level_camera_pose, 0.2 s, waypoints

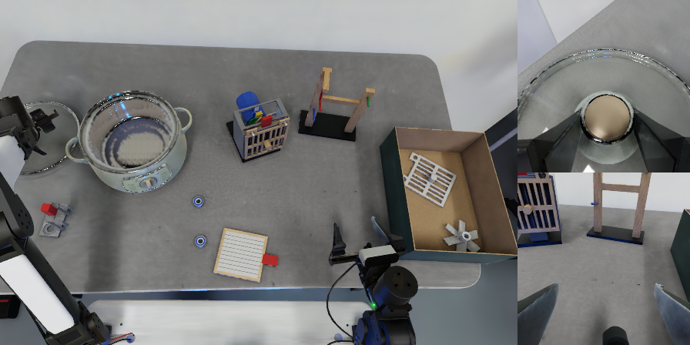R 268 750 223, -15 28 95, 99 2 15, 87. L -570 798 491, -48 68 56, 76 0 65, 46. Camera 852, 5 90 43, 100 -6 0
R567687306485528595599502515087 L358700373452568556576500565046

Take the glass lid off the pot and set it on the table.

L356699374450564558575499566000
